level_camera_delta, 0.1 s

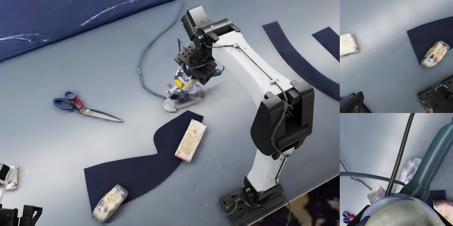R 69 657 426, -16 96 22, 75 26 -60, 76. L -347 578 2, 3 95 30, 100 -1 -8, 94. Camera 801, 0 92 39, 100 0 0

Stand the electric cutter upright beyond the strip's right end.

R507512505503504494459 L500500500500500500501
